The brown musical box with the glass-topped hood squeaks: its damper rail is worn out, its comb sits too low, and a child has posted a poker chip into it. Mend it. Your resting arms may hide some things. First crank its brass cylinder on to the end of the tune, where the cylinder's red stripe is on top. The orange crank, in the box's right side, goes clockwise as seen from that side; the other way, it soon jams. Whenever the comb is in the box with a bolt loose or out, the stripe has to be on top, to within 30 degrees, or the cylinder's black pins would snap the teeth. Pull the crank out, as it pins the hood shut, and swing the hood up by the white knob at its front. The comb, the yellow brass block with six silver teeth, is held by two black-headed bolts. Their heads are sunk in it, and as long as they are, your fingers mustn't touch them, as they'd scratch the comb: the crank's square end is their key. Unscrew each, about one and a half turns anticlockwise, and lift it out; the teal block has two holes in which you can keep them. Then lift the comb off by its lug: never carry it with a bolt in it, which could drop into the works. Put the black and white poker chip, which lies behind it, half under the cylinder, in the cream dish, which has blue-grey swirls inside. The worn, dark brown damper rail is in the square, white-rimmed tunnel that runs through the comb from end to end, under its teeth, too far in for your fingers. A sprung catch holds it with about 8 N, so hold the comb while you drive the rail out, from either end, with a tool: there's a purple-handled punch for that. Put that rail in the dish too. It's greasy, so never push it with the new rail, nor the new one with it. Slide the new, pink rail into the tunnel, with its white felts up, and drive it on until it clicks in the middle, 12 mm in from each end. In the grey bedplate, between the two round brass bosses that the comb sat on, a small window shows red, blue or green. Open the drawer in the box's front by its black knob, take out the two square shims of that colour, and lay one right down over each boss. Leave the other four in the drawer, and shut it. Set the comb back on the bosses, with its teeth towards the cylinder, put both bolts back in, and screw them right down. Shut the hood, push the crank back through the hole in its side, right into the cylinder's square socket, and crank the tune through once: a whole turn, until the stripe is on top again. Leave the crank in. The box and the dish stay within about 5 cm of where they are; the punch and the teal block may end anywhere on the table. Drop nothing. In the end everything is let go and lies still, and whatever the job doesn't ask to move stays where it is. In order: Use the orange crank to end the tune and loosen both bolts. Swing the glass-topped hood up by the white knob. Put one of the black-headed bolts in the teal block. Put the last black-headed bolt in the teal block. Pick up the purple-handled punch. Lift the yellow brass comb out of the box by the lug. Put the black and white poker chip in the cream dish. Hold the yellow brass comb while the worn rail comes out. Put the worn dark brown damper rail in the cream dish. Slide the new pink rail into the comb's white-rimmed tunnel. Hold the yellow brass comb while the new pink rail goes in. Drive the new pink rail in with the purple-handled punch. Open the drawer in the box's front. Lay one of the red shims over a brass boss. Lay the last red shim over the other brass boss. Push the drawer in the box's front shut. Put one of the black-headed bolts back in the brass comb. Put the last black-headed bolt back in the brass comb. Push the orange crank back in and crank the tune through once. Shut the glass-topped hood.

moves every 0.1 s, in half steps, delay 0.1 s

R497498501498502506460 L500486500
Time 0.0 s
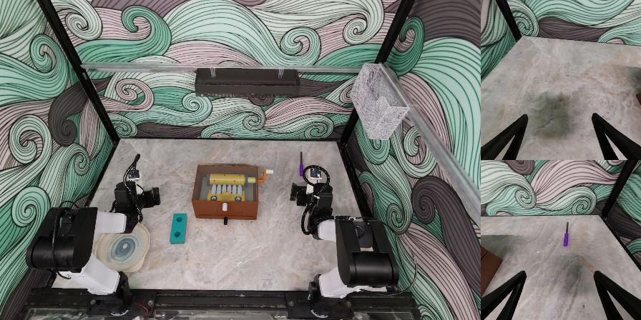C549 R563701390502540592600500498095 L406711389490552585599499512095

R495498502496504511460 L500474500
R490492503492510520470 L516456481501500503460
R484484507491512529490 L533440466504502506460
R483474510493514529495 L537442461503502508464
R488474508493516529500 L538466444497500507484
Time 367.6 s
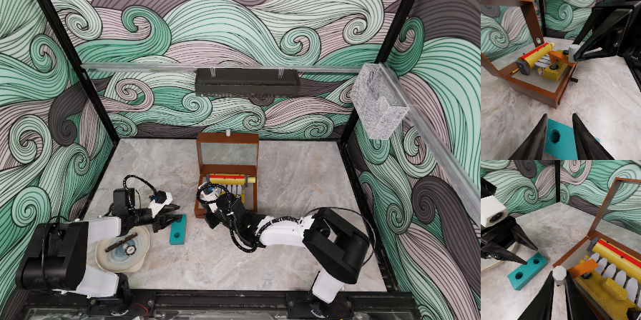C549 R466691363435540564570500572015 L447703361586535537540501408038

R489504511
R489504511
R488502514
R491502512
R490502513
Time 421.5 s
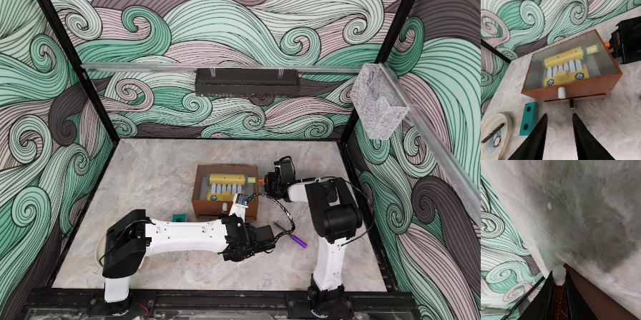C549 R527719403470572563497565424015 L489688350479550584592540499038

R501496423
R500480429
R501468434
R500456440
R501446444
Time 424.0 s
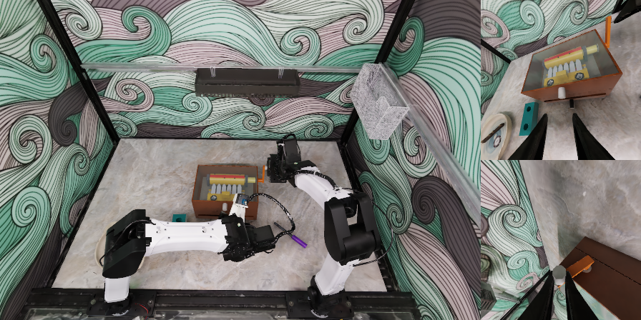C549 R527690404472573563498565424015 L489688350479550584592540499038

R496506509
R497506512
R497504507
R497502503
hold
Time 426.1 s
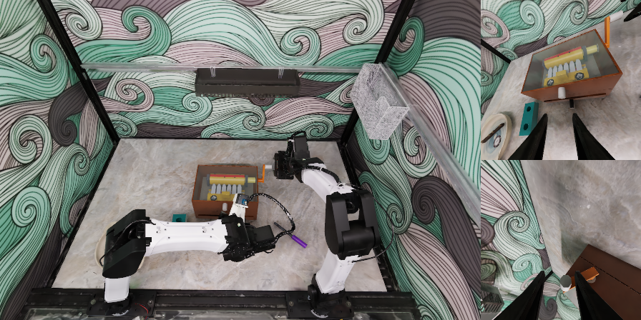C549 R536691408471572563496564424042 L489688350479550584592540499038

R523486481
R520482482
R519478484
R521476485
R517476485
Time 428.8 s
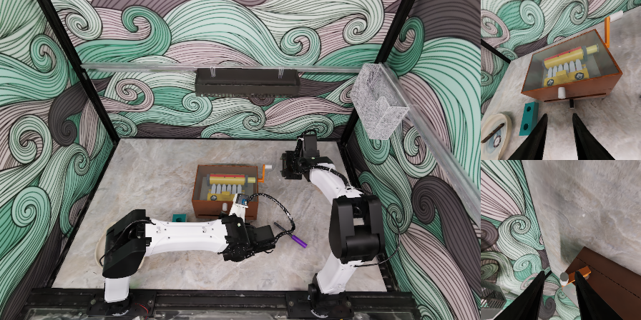C549 R541688406471573562498564423042 L489688350479550584592540499038

done
